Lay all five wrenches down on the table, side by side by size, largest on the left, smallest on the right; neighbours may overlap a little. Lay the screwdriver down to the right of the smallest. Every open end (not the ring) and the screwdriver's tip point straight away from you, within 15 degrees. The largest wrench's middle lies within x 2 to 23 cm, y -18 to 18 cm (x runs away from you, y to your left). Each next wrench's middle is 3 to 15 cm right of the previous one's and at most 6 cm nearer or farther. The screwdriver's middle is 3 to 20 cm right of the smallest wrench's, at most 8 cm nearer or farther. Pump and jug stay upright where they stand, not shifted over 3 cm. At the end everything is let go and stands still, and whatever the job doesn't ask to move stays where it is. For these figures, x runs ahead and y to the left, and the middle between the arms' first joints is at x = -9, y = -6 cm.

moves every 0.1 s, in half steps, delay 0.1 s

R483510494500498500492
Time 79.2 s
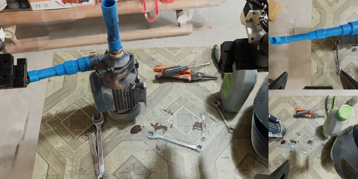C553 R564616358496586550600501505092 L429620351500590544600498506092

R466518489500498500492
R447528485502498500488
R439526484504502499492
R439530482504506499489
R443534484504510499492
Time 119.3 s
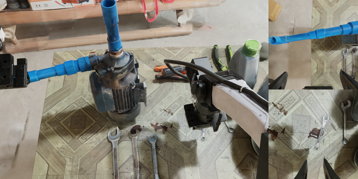C553 R554674353514597521598484511028 L429620351500590543600498506092

R572476554508478487500
R572476552508478487500
R548476542507482491500
R544478538507484493500
R542480539509486493500
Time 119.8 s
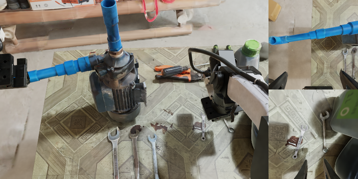C553 R567674360519595524595477519028 L429620351500590543600498506092

R546480540509488495500
R533480532507490495500
R520488525506490497500
R509494521506490499500
R506500515504492499500
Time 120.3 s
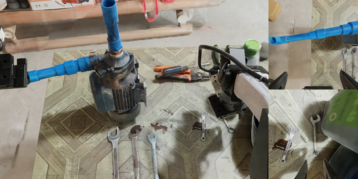C553 R573674363521594526594473522028 L429620351500590543600498506092

R503506508500494502500
R502512502498494502500
R502516498498494502500
R501518496496496503500
R502512498
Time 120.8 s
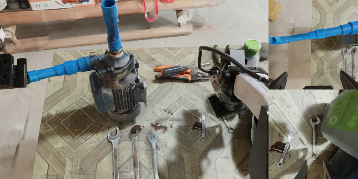C553 R573676364521594527593473524028 L429620351500590543600498506092

R502506502
hold
hold
hold
hold
hold
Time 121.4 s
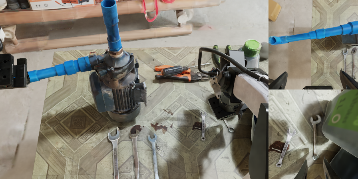C553 R574677364521595525593473525028 L429620351500590543600498506092

hold
hold
hold
hold
hold
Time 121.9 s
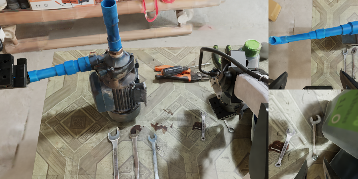C553 R574677364520595525593474525028 L429620351500590543600498506092

hold
R505522507
R508542513
R506546501496502501500
R505546493494502501500
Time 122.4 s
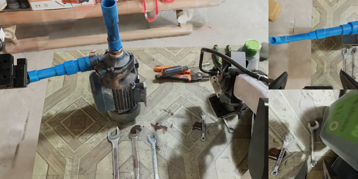C553 R575681367520594528593473524028 L429620351500590543600498506092

R506536499
R506536499
R503534494
R501528494
R501522494
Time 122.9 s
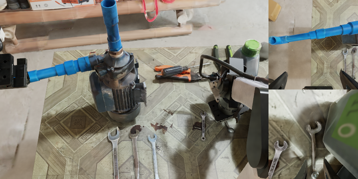C553 R576688368520594527593473524028 L429620351500590543600498506092

R501522496
R503522495
R503524494
R501518492
R499516490
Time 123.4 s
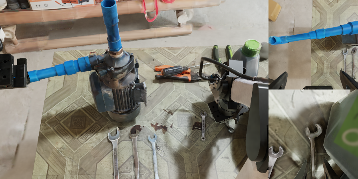C553 R577690369520594528593473523028 L429620351500590543600498506092

R498516488494500501500
R498516488494500501500
R498516486494500501500
R498516486494500501500
R498516486494500501500
R498516488494500501500
R498516486494500501500
R498516486494500501500
R498516486494500501500
R498516486494500501500
R498516486494500501500
R498516486494500501500
R500518488499498504493
R502522488501498508493
R502522484499498506490
R499522478495498505493
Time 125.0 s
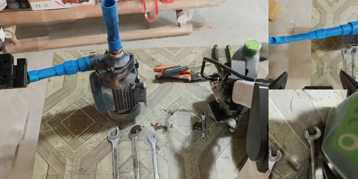C553 R577690371517593533594474523017 L429620351500590543600498506092

R499520476492500501500
R501520476492500501500
R501520476490500499500
R501520476490502499500
R501520476490502499485
R501520476490502499485
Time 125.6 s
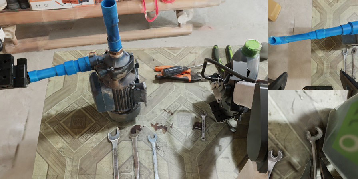C553 R577690371517593533594475524012 L429620351500590543600498506092

R501518476492502499490
R501518478492502499490
R501518478492502501491
R501518476490502501490
R501518478492502499490
R501518478492502499491
R501518476490502499490
R501518476490502501491
R501518478492502501491
R501518478492502499491
R501518476490502499491
R501518476490502499491
R501518478492502499491
R501518478492502501491
R501518476490502501491
R501518478490502501490
R493478493498500498491
R485436510506498497491
R474420504506498497491
R465406509510498497491
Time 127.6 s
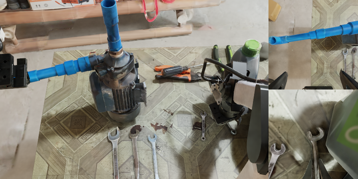C553 R575690366515595526594478527010 L429620351500590543600498506092

R475414522514502496491
R489428526516506496491
R499446520514508496491
R501452518514508496491
R499450524516506496491
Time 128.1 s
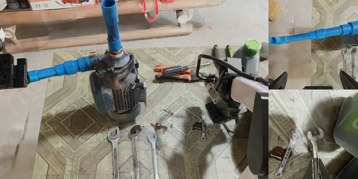C553 R572686364514596523594480527010 L429620351500590543600498506092

R500450526518504496491
R500450528518502496491
R500450530518502496491
R500450530518502496491
R500450530518502496491
R502456526516502496491
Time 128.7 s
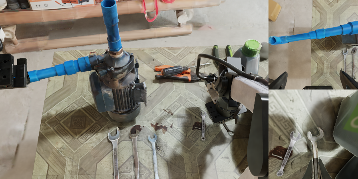C553 R572684364515596524594479526010 L429620351500590543600498506092

R502474516510502497491
R501490506
hold
hold
hold
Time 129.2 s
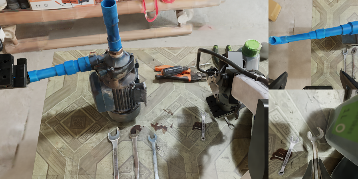C553 R572679367517594529594476524010 L429620351500590543600498506092

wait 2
R483510476496502503491
R465520452491504505491
R464526443491506505491
R458528433491510507491
R452524432491514507491
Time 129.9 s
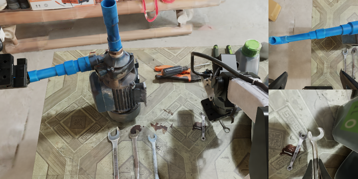C553 R566680362515595528595478524010 L429620351500590543600498506092

R444518429493516509491
R444518431495518511491
R446518429495520511491
R446520429495520511491
R448520431495520511491
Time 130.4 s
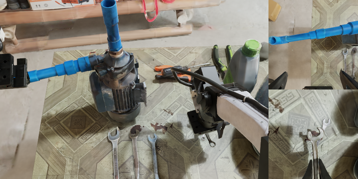C553 R552679351510596527597484519010 L429620351500590543600498506092

R452522430495520511491
R452526430497522510491
R452528430497522510491
R454534434496522513491
R459538441496520513491
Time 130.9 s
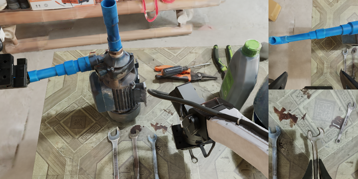C553 R540680340504596528599492514010 L429620351500590543600498506092

R478536457495518509491
R489544467495514505491
R498552474492512503491
R502556471490508499491
R506556471488506498491
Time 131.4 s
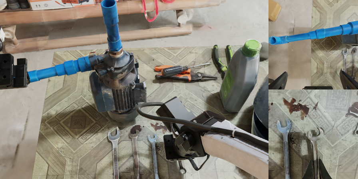C553 R534684336500596529600498506010 L429620351500590543600498506092

R506552471488502498491
R508542473490502497491
R505532479492500499491
R502526486494500501491
R499524490496500501491
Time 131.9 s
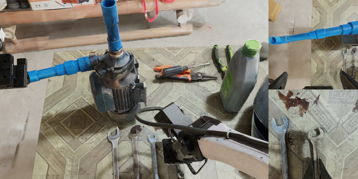C553 R533688335499596529600500504010 L429620351500590543600498506092

R499524490496500501491
R501526490496500501491
R506526485494500499491
R509528481492500497491
R511530478489500495491
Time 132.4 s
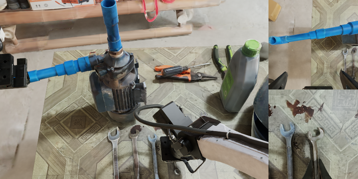C553 R531687337497595532600502504010 L429620351500590543600498506092

R511528480489500495491
R511528480491498495532
R508522483494498497532
R505514489496500499521
R501506496
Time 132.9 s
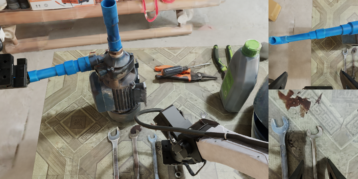C553 R532690335499596529600500504041 L429620351500590543600498506092

hold
hold
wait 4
R491468511507500505500
R483434525512500510500
R490404528511502509500
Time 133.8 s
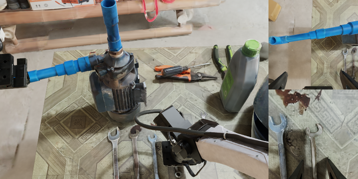C553 R533690334499596527600500504041 L429620351500590543600498506092

R493382537514506510500
R514408542504510501500
R531436548495512497500
R544462554489512493500
R549476560487510494500
